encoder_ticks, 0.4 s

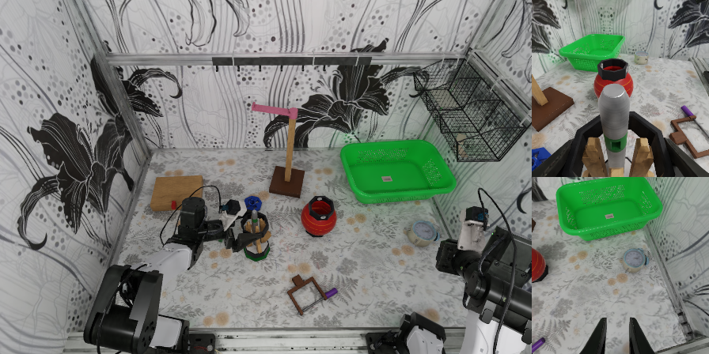R joints -31 35 63 -71 -11 -11, 160 -362 282, 72 -20 -67, -26 -97 1, 23. L joints -11 80 31 24 61 21, 287 105 171, 27 -93 -23, -96 -28 -1, 76. Camera -143 68 919, 63 0 -78, -1 -100 0
1696,2451,2770,1237,1918,1926,23,1920,2957,2399,2316,2740,2292,76

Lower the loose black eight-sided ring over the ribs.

1696,2451,2770,1237,1918,1926,23,1918,3033,2362,2446,2743,2289,64
